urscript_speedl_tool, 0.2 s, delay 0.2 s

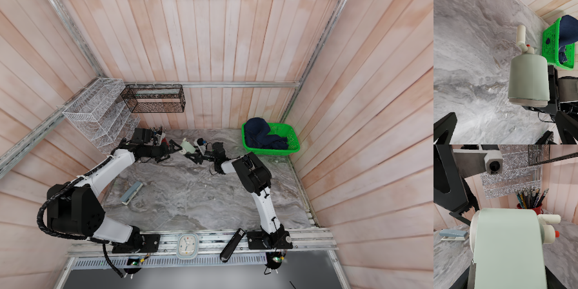R -157 653 464, -97 2 24, 24 16 96, 57. L -232 616 434, 60 67 43, 74 -67 1, 107. Camera 799, 0 78 62, 100 0 0

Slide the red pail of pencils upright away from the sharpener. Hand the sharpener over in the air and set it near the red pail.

speedl(in_tool([-0.002, 0.000, -0.001, 0.00, 0.00, 0.00]), a=5) # right
rq_move(214) # right
speedl(in_tool([0.001, -0.001, 0.061, 0.00, 0.00, 0.00]), a=5) # left
rq_move(0) # left
